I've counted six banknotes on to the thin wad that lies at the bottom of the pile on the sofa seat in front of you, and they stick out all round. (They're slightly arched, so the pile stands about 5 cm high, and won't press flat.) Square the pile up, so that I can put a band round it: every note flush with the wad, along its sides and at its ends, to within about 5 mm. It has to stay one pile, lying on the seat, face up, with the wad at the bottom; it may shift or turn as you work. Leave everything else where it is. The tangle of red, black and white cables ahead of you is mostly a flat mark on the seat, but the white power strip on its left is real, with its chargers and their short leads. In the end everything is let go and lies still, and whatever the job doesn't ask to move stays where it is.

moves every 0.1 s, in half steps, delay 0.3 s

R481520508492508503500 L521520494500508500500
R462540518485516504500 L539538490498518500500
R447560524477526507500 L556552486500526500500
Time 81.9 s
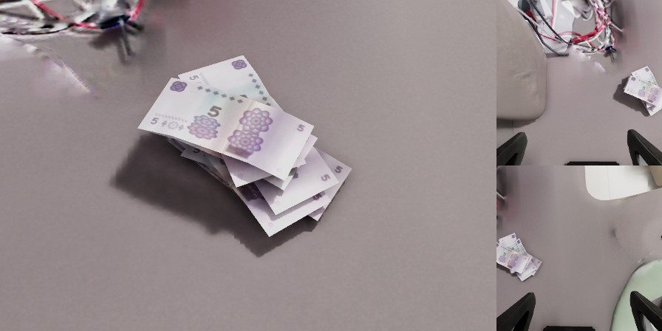C553 R560604382499588548600501501094 L437604381499588547600501501094

R448570528475534507500 L562544487506528499500
R461564528477538505500 L557534492512528499500
R465564526479540504500 L559534497512530499500
R463564526479540504500 L561538499512532497500
R463564524479538504500 L559538499510530497500
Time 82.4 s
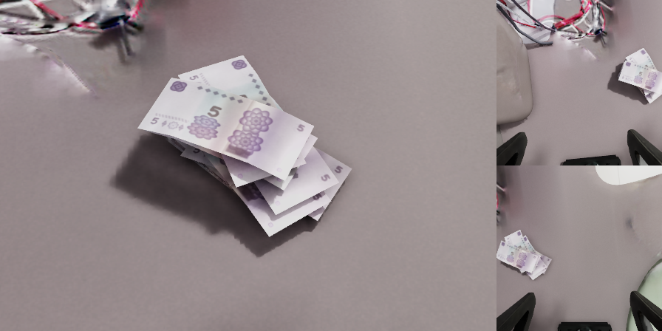C553 R550612385497593537600505495094 L445616378504591541600500490094

R459566523477538505500 L559540499511530495500
R459568521475540505500 L563540499513532495500
R460566519477536503500 L561540499513532493500
R458568519477536503500 L561542499511532493500
R458566519477536503500 L560542501511532493500
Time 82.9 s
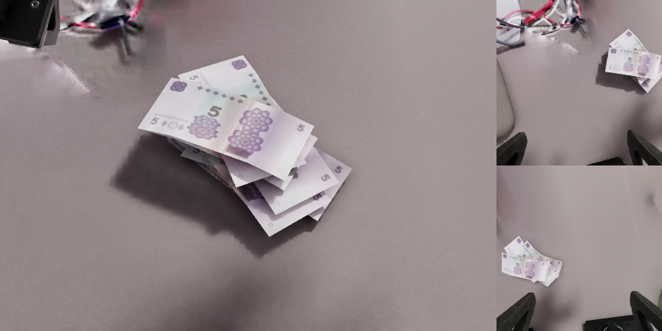C553 R541625390499597522597507475094 L455627375511592539596500473094

R458564517477534505500 L560540501511532493500
R456564519477534505500 L561542499511532493500
R449560520479534508500 L563544499511532491500
R447554522479534510500 L560542501511532491500
R447556520479532510500 L560542501511532491500
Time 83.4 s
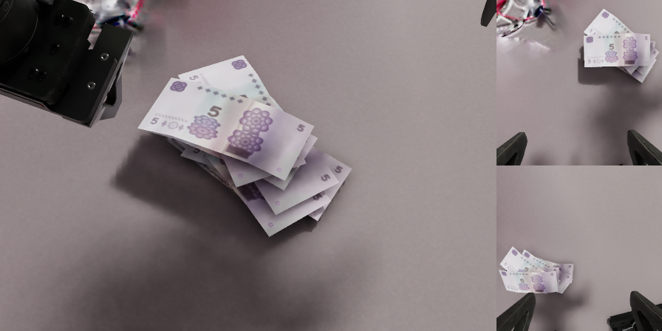C553 R532640394500600505590502457094 L465641372518592534590498456094

R452554515479532510500 L556538504511530491500
R455550509479528508500 L552538504509528491500
R461540506481524508500 L546532505507524491500
R465530504483520506500 L542526505507522493500
R470524501485518504500 L538520504505520493500
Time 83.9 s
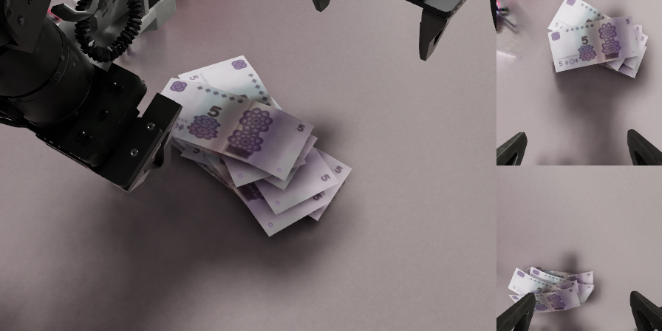C553 R524653399496600493581499441094 L474652370525591532581498442094

R474518499487514505500 L534516502505518493500
R476516495488512503500 L528514501503514492500
R480514496488510503500 L526514499503514494500
R482514496488508503500 L526512499503514494500
R483516494488508503500 L524514499503514494500
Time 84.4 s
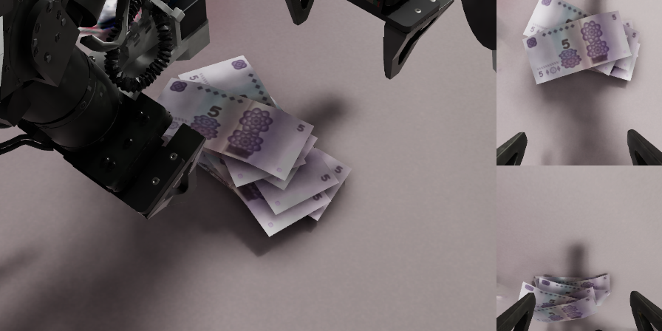C553 R520660401492599488574498433094 L479658370529591530576498435094

R483516492488508503500 L525514497501514494500
R485510490488506501500 L520508498501512494500
R487504490490504501500 L518504498501510494500
R489500491492502501500 L516500498501508494500
R491500487492502501500 L514500498501508494500
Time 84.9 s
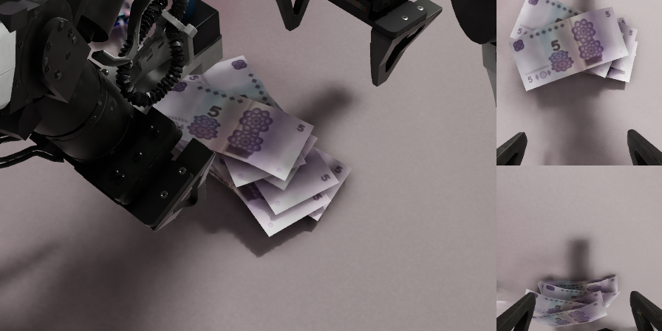C553 R518663402490598485571496430094 L481661370531590530573498432094

R491500487492502499500 L515500496500508496500
R493500487492502499500 L515500496500508496500
R493500487492502499500 L511502495500506496500
R498500486492502499500 L506502497
R502500484492500499500
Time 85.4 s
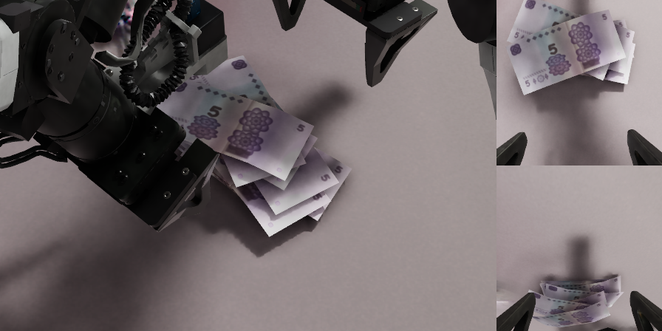C553 R517663402489598485571497429094 L482661370532590530572497430094

R504500486492500499500
R503500490
R503500494
hold
hold
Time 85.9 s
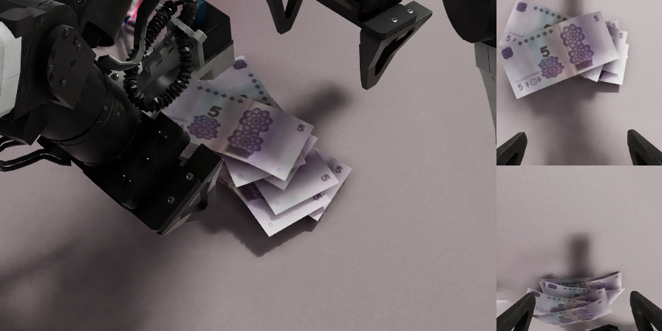C553 R516663401489598482570495429094 L483661369534589529570496429094

hold
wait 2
R486486498506500505500 L513490524504498500500
R473474493509500509500 L527482545510496501500
R473476493509500509460 L523480545510496501460
R478476495509502507460 L513474542512492499460
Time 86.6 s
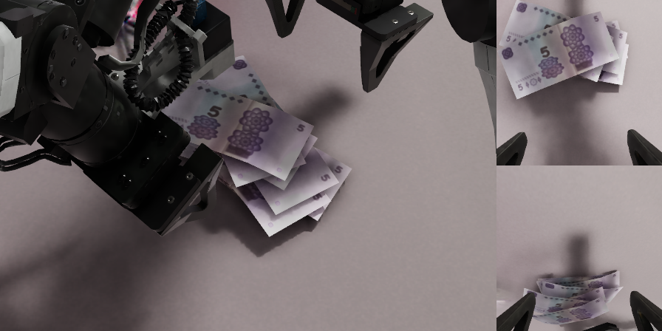C553 R516663400489598481570494429094 L483661369534589529570496429094

R490478501509502505469 L502474534512490499468
R496480504510502503489 L499480526508490501489
R496480504510502503494 L497480524508492501493
R496480504510502503500 L497480524508492501500
R496482504510502503500 L498484520506492501500
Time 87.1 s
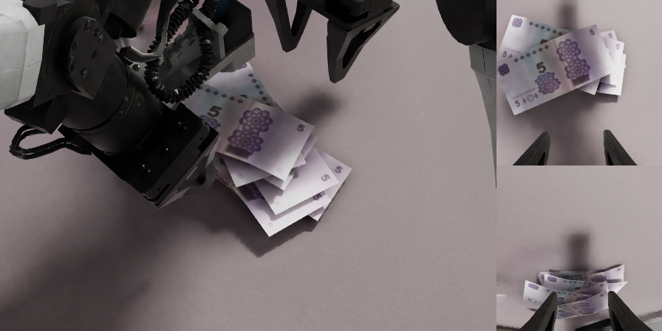C553 R513663399487597480571495430048 L486662372535589529568497427048

R497488506508502503500 L498490514504494500500
R503524506497500506500 L492524497498498504500
R509556507489500507500 L488556484493502507500
R518582504483498510500 L483584474491504509500
R518584504483498508500 L482586468489506509500
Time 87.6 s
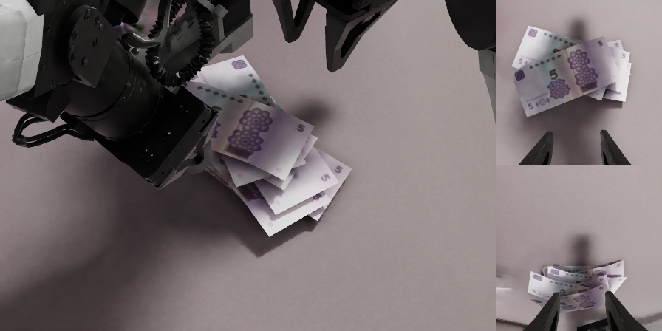C553 R513659399485598484570499429045 L486659375534588533571499429044

R516590500479498510500 L485580474491504509500
R508586499480496514500 L491572489495504506500
R501580494482496514500 L497568494495502506500
R499574490483496512500 L499564492494500503500
R488562481485496508500 L513534512500500500500
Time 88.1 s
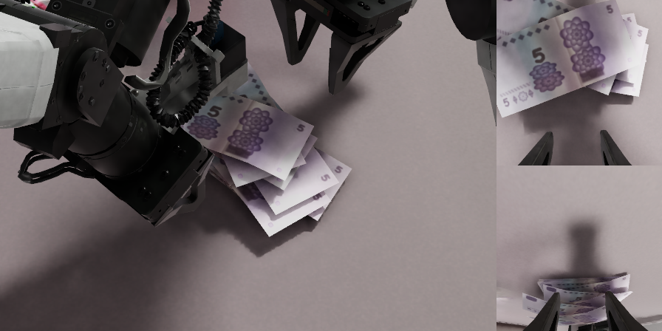C553 R514668400480596478569498428045 L485670372531590529571499430044

R477552473485498506500 L525512527504502498500
R475532475489498507508 L525506525502502498508
R474514481495498507508 L525500525502502500508
R476510481497498506514 L522502521502500500515
R480508482498500502510 L519508512498500500511
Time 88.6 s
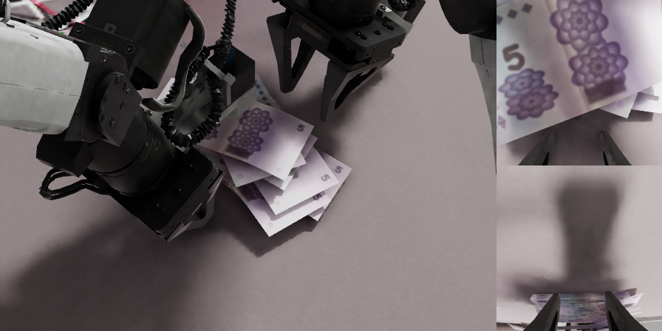C553 R512675398474593473570498428046 L486678375530591528571499430045

R482502484498500502513 L513510510498500502513
R481496488500500502508 L511508509498500502508
R485496490500502502506 L511506507498502502506
R487498488 L511506505
R493500491 L509492505502502498500
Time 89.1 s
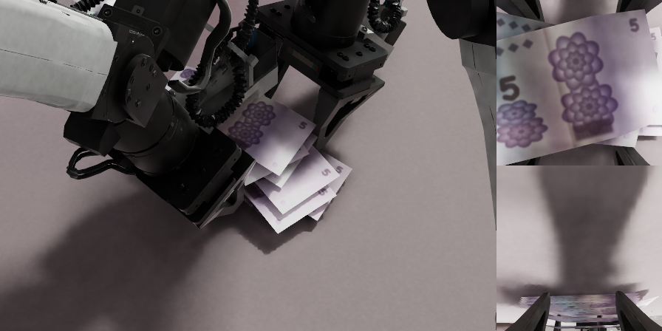C553 R508678394473592471571498429067 L491677379530591529571499430066

R494500495 L507478505507502495500
R513486508500500498508 L488488481498504498508
R532474520502502496508 L471500456490508499508
R537470524503502494500 L466506448488508501505
R553480508503512492514 L454514459481518504515
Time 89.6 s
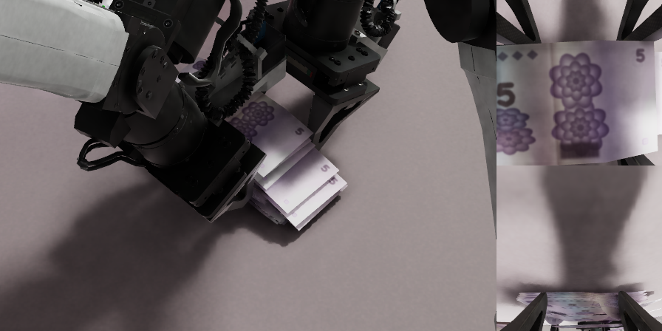C553 R506677393473592472570499429072 L492677381530591530571500430071

R566496487501522492514 L451518474479528506515
R577504459499532490510 L442514499481538504510
R578508451501538490500 L444510516484548502500
R552506454505538489500 L464510518484554500500
R523504460509536489500 L485512510482558500500
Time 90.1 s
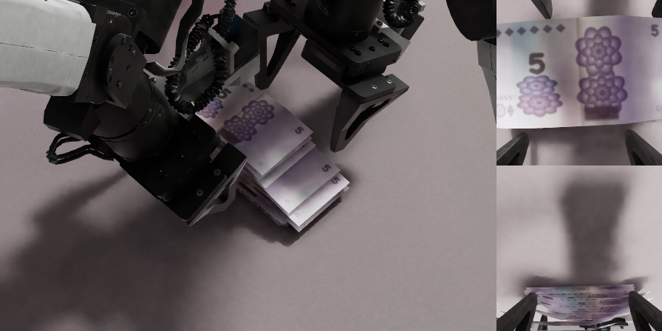C553 R512675393471592475565499424092 L485675382530591529569500428091

R499508478511532489500 L517514492482556500500
R485512488509528491500 L537518476482552500500
R471512503506524497500 L538520470486540500500
R467512508502524500500 L535520474490530501500
R477508511502518502489 L523518472490520501489
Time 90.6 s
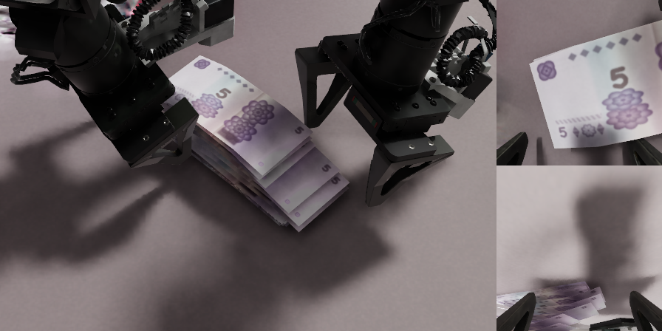C553 R518675381470594482546498411093 L479675395532592522551503414092

R489506511502512500489 L511514473490514499489
R497504506500506500493 L505512472488510499493
R500504504 L503512472488510499500
L503512472488510499500
L503514472488508499500
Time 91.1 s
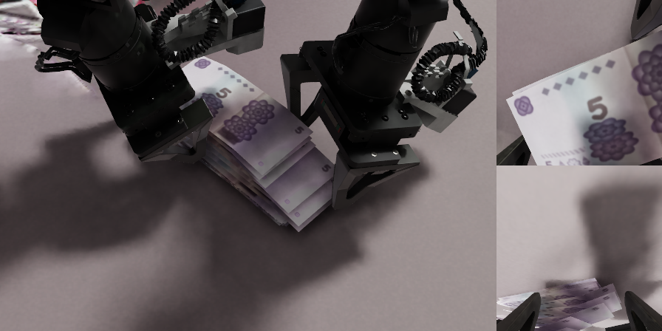C553 R514676381469594487537499407083 L484676395533593518541504409082

R502508504500510496495 L509516459482518496494
R503514508501518492495 L514516447478526495494
R499512510503524492490 L518512452482530496490
R497510510503526494492 L518504462487532494492
R497506512502526496488 L515500472493530495488
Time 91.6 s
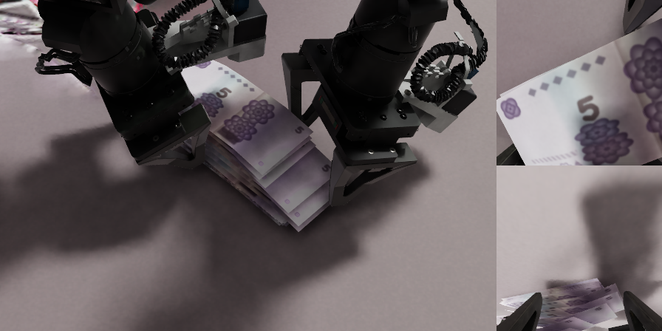C553 R513676382469594488534499406080 L484677393534593514536501407079

R496500514504526496492 L511500477493526495492
R498498514504522496491 L508502479492522497491
R501498510504520496495 L506502479492520497495
R506500501500508496500 L505502474490510497500
R509500489497498494500 L503504470486500496500
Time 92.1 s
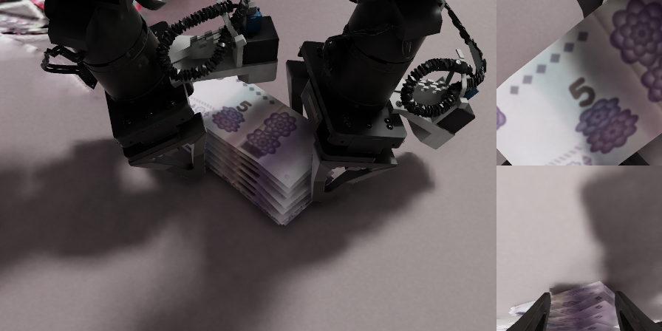C553 R512678382468594492520498402063 L486678390536593506521498402062

R507496505498488500516 L497496475492488499515
R506490517498482504516 L490490481500478500515
R512486517498470504524 L478486483500464500524
R517488510496460504516 L469480490502454498516
R530500499490454503512 L464476498506448499513
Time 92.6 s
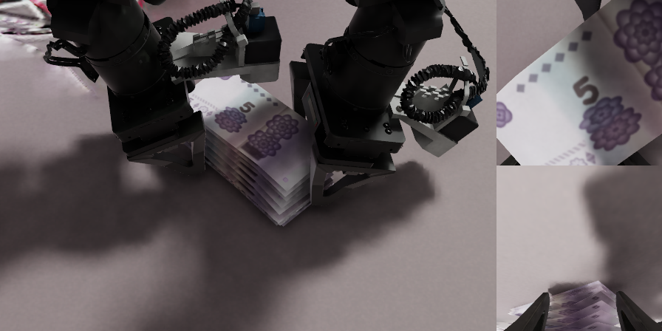C553 R512677382468595492516497401070 L487678391536593505518498402069

R539504496486450502505 L460480493508444497505
R535504510485448504500 L469488476508444497500
R528504519485446506500 L482490464509446495500
R500506520485444508495 L502492462511448493495
R478510516483442508495 L518492464513448493495
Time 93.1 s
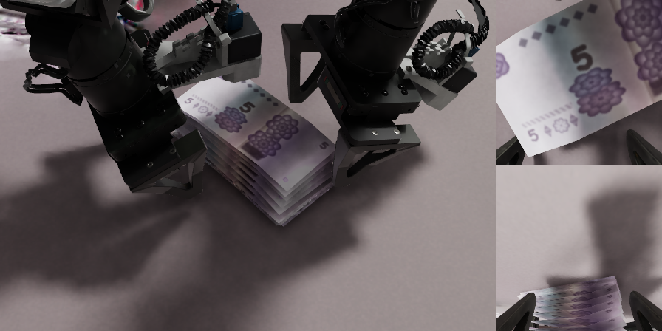C553 R514674388468594488537501407093 L483676386535593511539496408092

R465514506481448508490 L529496475515450492490
R462516500479454508493 L532498486515452492493
R474528481480468500494 L527500513513458493494
R492542469483480492500 L522500535510466497500
R496526465487490494500 L513498542510476499500
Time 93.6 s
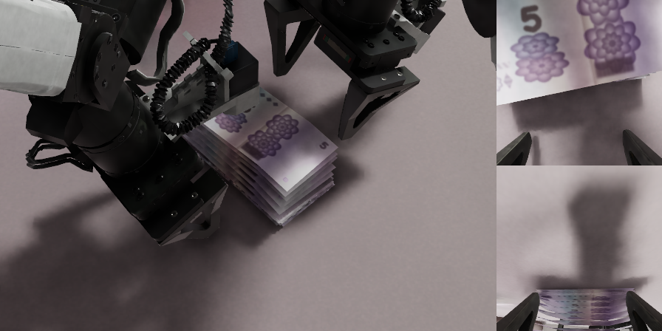C553 R512674398469593479562503422085 L486677375533592520559496420084

R493510469492494497500 L510500537508484501500
R497506475494496499512 L506494533510490499511
R500504484496496500512 L503492527510490499511
R501498494498498500507 L501492522510492499507
R500496498 L499492522510492499500
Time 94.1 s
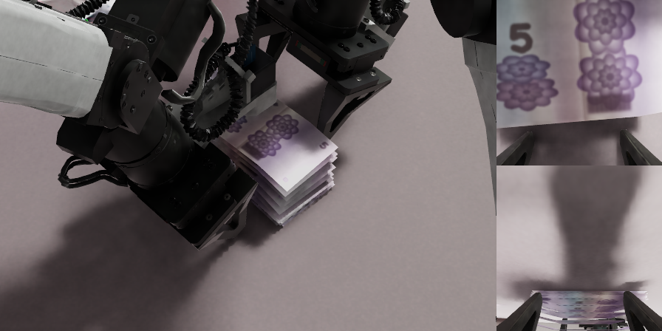C553 R508677396471592472569500428083 L490679376531592524568496427082

R500496498 L499492522510492499500
R500496498 L499492522510492499500
R502500496500496496500 L503496523508492501500
R505504494503496492500 L506500519504492500500
R501506490503496492500 L510502515
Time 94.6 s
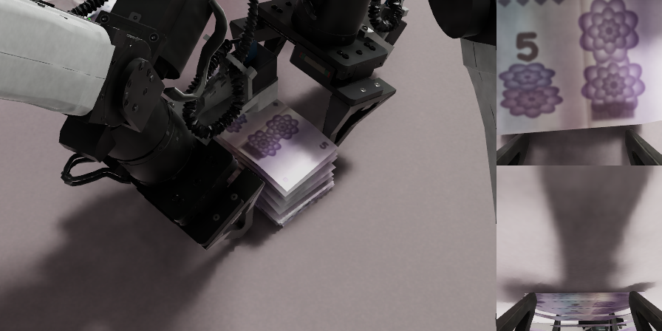C553 R508677395471591471569499428092 L490678377531591526569497428090

R499506488503498492500 L512500516
R499502492503498494500 L510498515
R500500496505500494500 L507496513
R504500500505500494500 L503498508
R506502501503502494500 L501498506
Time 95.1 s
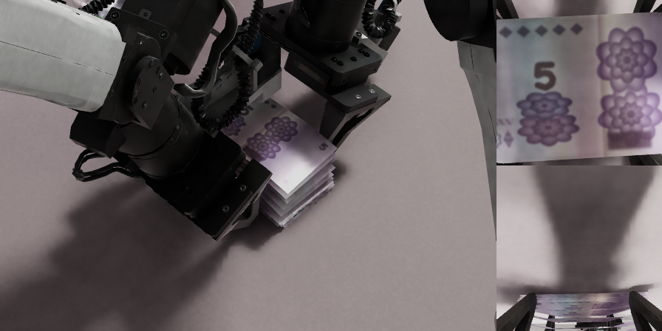C553 R507678393472591470571498429092 L491679379530591528571498430090

R521496510499500494500 L486494480496502500500
R538492520495500493500 L469490456492504499500
R552458534505500489500 L452462464496504498500
R564434542514500482500 L437440473498504498500
R572422524515502474500 L425434489496506498500
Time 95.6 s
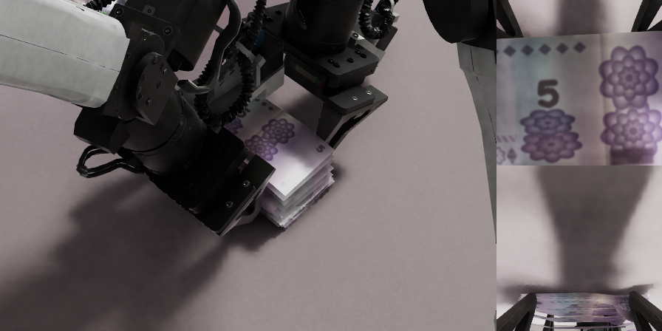C553 R506677393472592471571499429092 L492679380530591529571499430090

R569404512518502468500 L418440497492508499500
R554410502517500472500 L435456503492512501500
R540432499513500477500 L458470499492514501500
R531460492504502480500 L479484492492516499500
R525476493502502484500 L485492490490514499500
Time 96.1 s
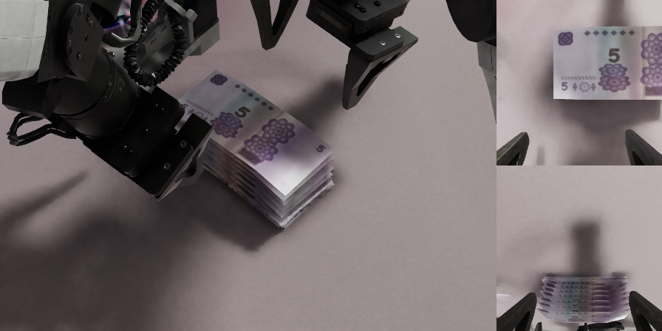C553 R513665400479596483570502429092 L478668383529590533575501434090

R521478496502502486500 L485496490490512499500
R516474498503500488500 L489500491490510499500
R514472498505500489500 L491498489490510497500
R512472499505500489500 L491498491490508497500
R512472499505500489500 L491498493490508497500
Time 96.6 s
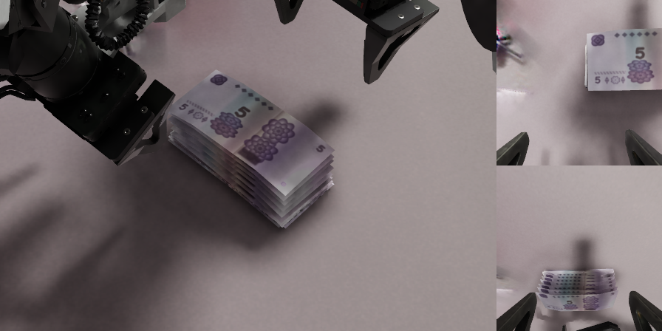C553 R516659400486598487570501429092 L472664387528590533573503432090

R512476499505500491500 L495500489490508497500
R512480499503502490500 L498502486491508495500
R512482499503502492500 L502502480491508495500
R512484499503502492500 L502502480491506495500
R512486499503500492500 L504502480491506495500
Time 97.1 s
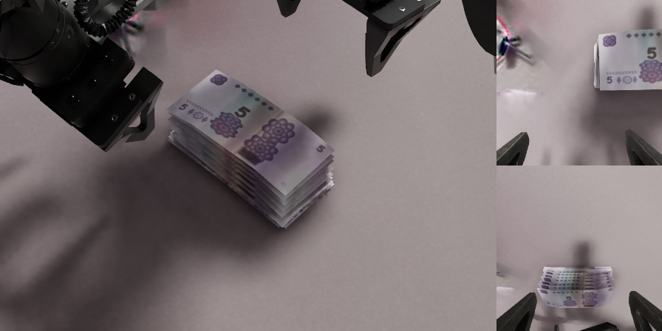C553 R516656400488599489570501429092 L470663390527590533573503431090

R512486499503500492500 L504502480491506495500
R508488499501500494500 L502502484493506495500
R506492501 L501502488494504497500
R504496500 L501502492
hold
